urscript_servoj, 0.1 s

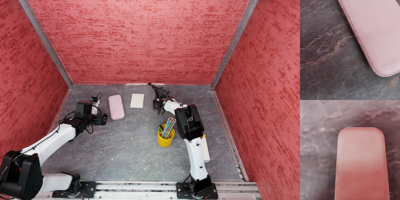R joints 20 131 94 -19 8 14, 534 -139 21, 56 4 -83, 7 -100 0, 61. L joints -12 77 47 -15 -3 -3, 364 237 139, 69 -9 -72, -13 -99 -1, 92. Camera -114 -62 882, 63 0 -78, 1 -100 1
servoj([0.3552, 2.2849, 1.6332, -0.3294, 0.1348, 0.2437]) # right
rq_move(90) # right
servoj([-0.2082, 1.3421, 0.8171, -0.2697, -0.0577, -0.0572]) # left
rq_move(5) # left

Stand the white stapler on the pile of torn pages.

servoj([0.3501, 2.2929, 1.6453, -0.2995, 0.1481, 0.2401]) # right
rq_move(91) # right
rq_move(0) # left
